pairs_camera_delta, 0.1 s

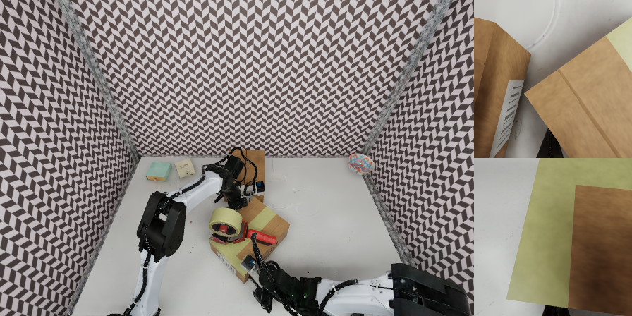R 49 394 752, -55 18 81, 61 -58 54, 0. L 28 185 912, 42 55 72, 17 73 -66, 0. Camera 856, -1 -70 -72

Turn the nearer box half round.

R: position x=-38 y=-30 z=+0 rotation rx=+4.3 ry=+1.9 rz=+9.9 | L: position x=+34 y=+18 z=-10 rotation rx=-2.5 ry=+1.4 rz=+5.7 grip=+1
